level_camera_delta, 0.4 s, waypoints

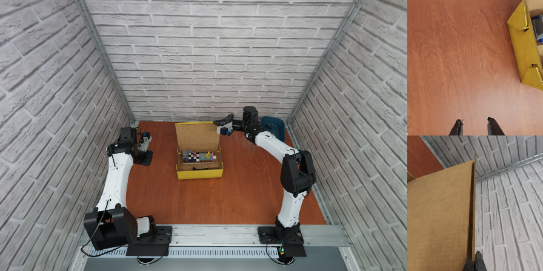R 68 625 597, -93 19 33, -2 -90 44, 2. L -266 698 418, 7 91 41, 99 1 -17, 22. Camera 901, 1 78 63, 100 -1 0

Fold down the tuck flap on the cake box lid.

R501507493541500501498 L500500500500500500499
